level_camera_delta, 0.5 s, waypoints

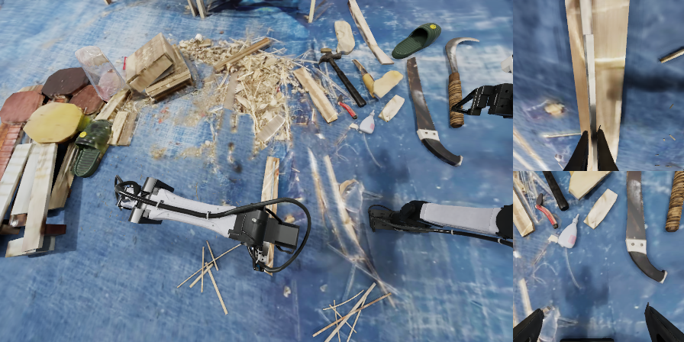R 564 420 310, 3 89 45, 99 2 -11, 92. L 8 640 14, 13 99 1, -98 13 12, 6. Camera 722, -4 94 33, 100 4 0

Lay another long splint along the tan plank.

R500500500 L499533501501498507494
